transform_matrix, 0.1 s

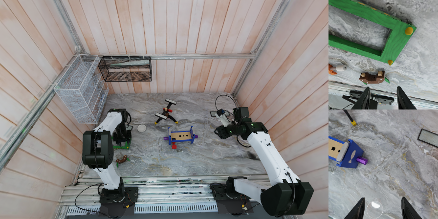R 285 -268 184, 48 22 -85, 42 -91 0, 52. L 260 303 75, -26 3 -97, 24 -97 -10, 39. Camera -117 59 880, 63 -1 -78, -2 -100 0
right matrix: 0.772 0.417 0.480 0.285 0.356 -0.909 0.216 -0.268 0.526 0.004 -0.850 0.184; gripper: 0.052
left matrix: 0.936 0.236 -0.260 0.260 0.253 -0.967 0.033 0.303 -0.243 -0.097 -0.965 0.075; gripper: 0.039

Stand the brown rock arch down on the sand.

right matrix: 0.772 0.417 0.480 0.285 0.356 -0.909 0.217 -0.268 0.527 0.003 -0.850 0.183
left matrix: 0.916 0.231 -0.329 0.233 0.223 -0.973 -0.063 0.307 -0.335 -0.015 -0.942 0.080
